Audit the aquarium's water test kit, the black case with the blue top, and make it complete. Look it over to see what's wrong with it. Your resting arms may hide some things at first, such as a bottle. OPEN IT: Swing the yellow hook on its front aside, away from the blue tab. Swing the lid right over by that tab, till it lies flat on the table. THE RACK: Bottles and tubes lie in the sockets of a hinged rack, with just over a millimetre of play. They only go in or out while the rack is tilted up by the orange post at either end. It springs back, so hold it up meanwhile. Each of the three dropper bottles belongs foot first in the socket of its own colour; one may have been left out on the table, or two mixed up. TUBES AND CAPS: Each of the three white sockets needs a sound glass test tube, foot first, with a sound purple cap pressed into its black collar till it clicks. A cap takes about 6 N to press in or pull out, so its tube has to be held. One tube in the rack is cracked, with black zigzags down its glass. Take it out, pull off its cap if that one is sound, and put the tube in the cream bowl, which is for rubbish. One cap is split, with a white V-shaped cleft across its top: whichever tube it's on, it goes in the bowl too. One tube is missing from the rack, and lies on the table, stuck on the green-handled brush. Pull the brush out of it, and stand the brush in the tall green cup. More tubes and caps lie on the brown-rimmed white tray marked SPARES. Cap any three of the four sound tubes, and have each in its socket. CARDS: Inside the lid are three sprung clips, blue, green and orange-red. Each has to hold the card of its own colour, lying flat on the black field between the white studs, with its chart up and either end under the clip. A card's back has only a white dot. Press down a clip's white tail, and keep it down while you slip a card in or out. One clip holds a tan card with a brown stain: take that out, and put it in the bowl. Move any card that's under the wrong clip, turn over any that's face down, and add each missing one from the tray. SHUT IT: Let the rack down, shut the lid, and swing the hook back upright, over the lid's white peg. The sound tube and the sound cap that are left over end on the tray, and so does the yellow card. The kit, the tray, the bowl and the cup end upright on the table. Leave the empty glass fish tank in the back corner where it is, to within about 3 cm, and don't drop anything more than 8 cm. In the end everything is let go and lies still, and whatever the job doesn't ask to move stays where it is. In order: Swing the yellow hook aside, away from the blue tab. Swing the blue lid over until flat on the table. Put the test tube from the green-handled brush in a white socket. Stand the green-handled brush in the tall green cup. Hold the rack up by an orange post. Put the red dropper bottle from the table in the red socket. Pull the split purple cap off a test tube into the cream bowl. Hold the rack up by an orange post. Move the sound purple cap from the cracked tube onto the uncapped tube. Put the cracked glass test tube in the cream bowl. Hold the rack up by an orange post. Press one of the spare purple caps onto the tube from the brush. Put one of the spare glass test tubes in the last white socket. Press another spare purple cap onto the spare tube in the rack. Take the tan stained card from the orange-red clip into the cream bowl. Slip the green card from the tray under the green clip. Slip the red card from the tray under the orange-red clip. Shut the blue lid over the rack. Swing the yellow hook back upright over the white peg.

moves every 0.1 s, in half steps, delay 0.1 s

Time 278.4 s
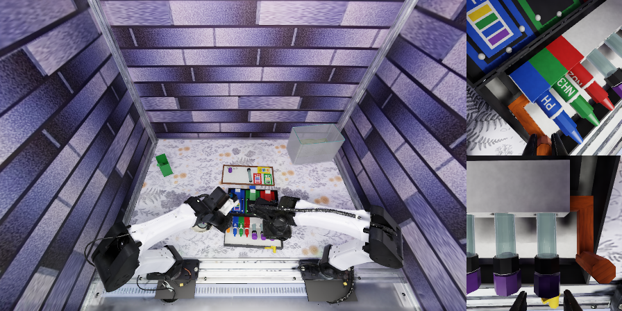C550 R542704313498600496600502493031 L499702326544589507572469438014

R503526504
R501520503
R503516504
R504516502
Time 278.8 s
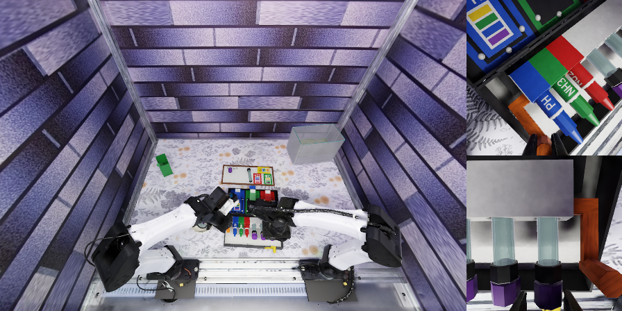C550 R542705313497600497600502494031 L499702326544589507572469438014

R505516503
R506516501
R506512501
R503506504
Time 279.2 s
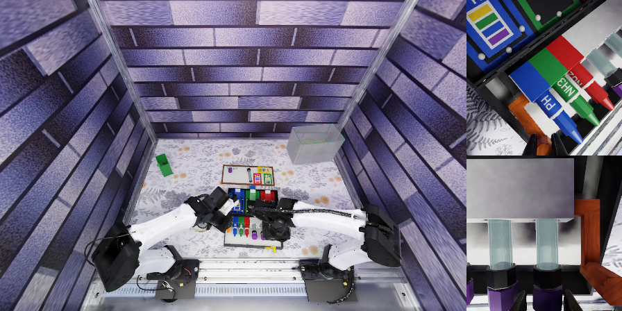C550 R542707313499600497600501494031 L499702326544589507572469438014

R500502504
hold
hold
hold
